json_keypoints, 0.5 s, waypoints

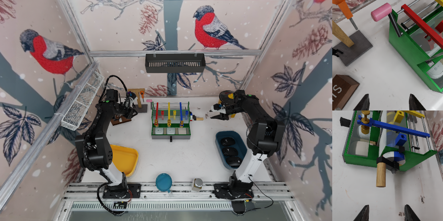R 396 -236 179, 22 75 -63, 94 0 33, 44. L 413 272 193, 51 -43 -75, -64 -77 1, 49. Camera -150 55 848, 66 1 -75, 0 -100 -1
{"right": {"points": [369.8, -325.4, 254.4, 366.3, -235.9, 168.4, 426.3, -236.0, 189.5]}, "left": {"points": [352.5, 323.1, 282.2, 391.2, 244.8, 192.9, 435.4, 298.2, 192.2]}}

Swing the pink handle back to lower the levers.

{"right": {"points": [367.5, -325.7, 256.2, 366.2, -237.5, 168.8, 426.3, -237.7, 191.2]}, "left": {"points": [352.6, 323.0, 282.1, 391.0, 244.4, 192.8, 435.9, 298.6, 192.1]}}
